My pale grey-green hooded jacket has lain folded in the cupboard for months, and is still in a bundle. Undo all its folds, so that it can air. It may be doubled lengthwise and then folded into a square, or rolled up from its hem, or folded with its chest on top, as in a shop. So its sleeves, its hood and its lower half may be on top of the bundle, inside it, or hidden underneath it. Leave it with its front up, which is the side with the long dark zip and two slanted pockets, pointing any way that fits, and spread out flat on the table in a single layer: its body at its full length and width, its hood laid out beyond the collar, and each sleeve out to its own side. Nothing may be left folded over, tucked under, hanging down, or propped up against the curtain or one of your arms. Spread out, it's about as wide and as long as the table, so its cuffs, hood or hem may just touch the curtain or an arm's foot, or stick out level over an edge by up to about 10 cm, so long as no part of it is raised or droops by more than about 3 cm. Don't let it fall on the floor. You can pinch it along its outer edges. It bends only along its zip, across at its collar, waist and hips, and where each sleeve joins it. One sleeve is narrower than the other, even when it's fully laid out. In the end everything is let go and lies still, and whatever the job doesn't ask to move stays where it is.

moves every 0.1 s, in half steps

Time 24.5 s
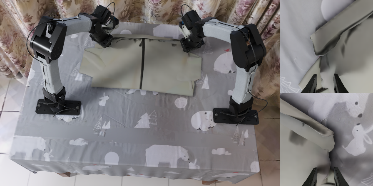C565 R559779449489597523591500542030 L457780455519595525574502433030

R497472518510502501500 L513474511506502494500
R497478512508500501500 L511480511506502494500
R496482506 L509486507504500496500
R496488504 L504494506
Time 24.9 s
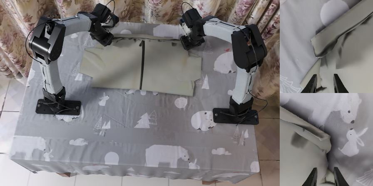C565 R559776450489596527591499541030 L458777456522594526574502433030

R496494502 L502496506
hold
hold
hold
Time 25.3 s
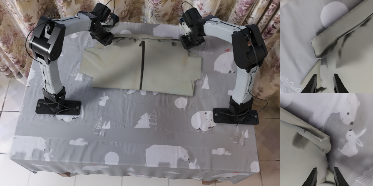C565 R559775451489596527591499541030 L458777456522594526574502433030

hold
hold
R506502502506486506500 L494506500504496498500
R514502505513472511500 L488512501508492495500
R530510494515460511500 L485522493504492498500
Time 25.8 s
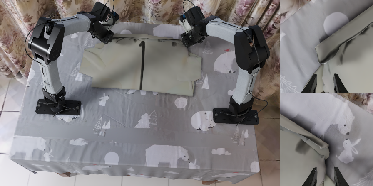C565 R559772455482592536589499546030 L459775459525591532575503434030

R535524481511454507500 L480536479494494502500
R524538474504458504500 L484542479492496505500
R512544471498466502500 L486540479492496505500
R506542469494474502500 L486542479490496505500
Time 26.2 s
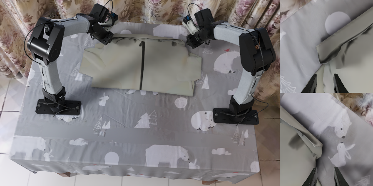C565 R562774456473588540580497560030 L458777459526591533575503434030

R504542470492482501500 L484542477490498505500
R504544472490488501500 L486542479490498505500
R506546473490492499500 L486546477490498505500
R506550473488496499500 L486546477490498505500
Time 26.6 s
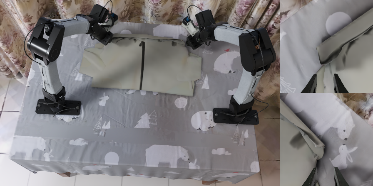C565 R562775456471587540577497563030 L458777459526590534576503435030

R508550471488496499500 L486546475488498507500
R510548469486498497500 L486544475488498507500
R510548469484498497500 L486542477488498507500
R510546469486498497500 L486542477488498507500
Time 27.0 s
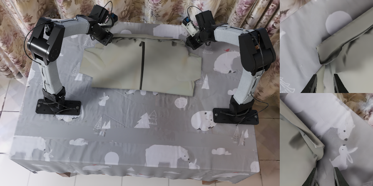C565 R562775456470586541577496563030 L458778459526590534576503435030

R510546471486498497500 L486542477488498507500
R510546469484498497500 L486542477488498507500
R506538477488498499500 L489536481490498505500
R505528484490498499500 L493526486492498505500
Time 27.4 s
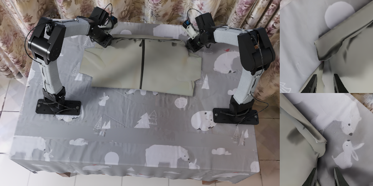C565 R562779454471588537577499564030 L457781457525592532576502435030

R503518488494498498500 L495518490
R501512492 L496512494
R501510492 L496512494
R502510494 L496510494
